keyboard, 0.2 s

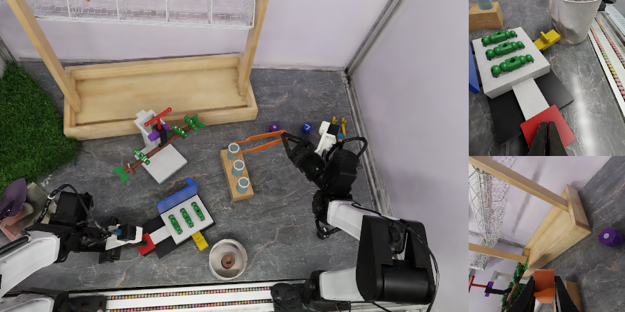R 225 720 406, -55 17 82, 46 88 13, 19. L -144 829 140, 85 52 4, 4 0 -100, 0. Camera 865, 10 90 43, 99 -11 0

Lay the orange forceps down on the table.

R> d4 f8 j2 x19 L> d1
